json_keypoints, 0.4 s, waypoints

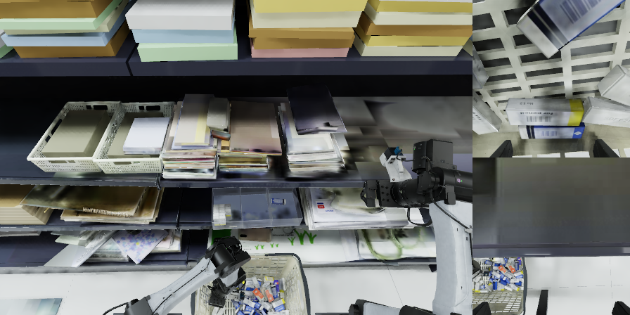R 272 -360 298, 46 0 -89, -2 -100 0, 95. L 167 136 -393, 2 26 -97, -99 13 1, 65. Camera -83 35 882, 65 0 -76, 0 -100 0
{"right": {"points": [216.8, -359.2, 404.4, 273.2, -302.4, 298.3, 271.3, -417.0, 297.7]}, "left": {"points": [164.7, 104.6, -277.5, 125.1, 141.3, -392.8, 209.4, 130.2, -393.9]}}

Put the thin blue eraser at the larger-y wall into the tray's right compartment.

{"right": {"points": [216.7, -359.2, 404.4, 273.2, -302.3, 298.3, 271.3, -416.9, 297.8]}, "left": {"points": [159.1, 110.6, -278.2, 115.3, 147.4, -391.8, 198.4, 137.6, -396.0]}}
